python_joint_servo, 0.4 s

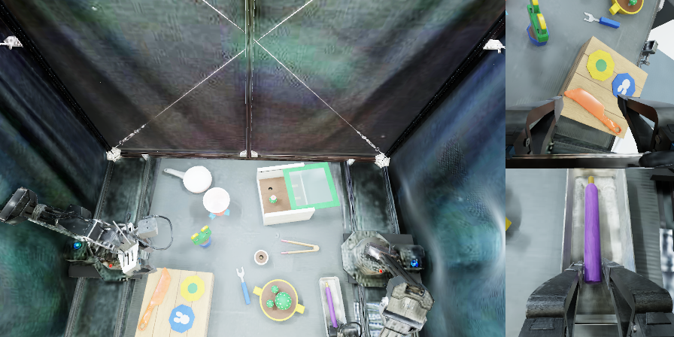R joints 71 29 15 -19 93 163, -225 -315 26, 76 8 -64, 11 -99 0, 18. L joints -17 -53 38 0 72 -44, -61 281 255, -17 -50 -85, -86 -35 37, 65. Camera -210 -10 1220, 43 -1 -90, 2 -100 2
right.servo_j([1.235, 0.503, 0.268, -0.329, 1.621, 2.841])
right.gripper.move(0.018)
left.servo_j([-0.292, -0.926, 0.663, -0.004, 1.253, -0.774])
left.gripper.move(0.065)

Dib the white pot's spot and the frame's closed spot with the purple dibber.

right.servo_j([1.232, 0.504, 0.269, -0.325, 1.622, 2.844])
right.gripper.move(0.033)
left.gripper.move(0.066)
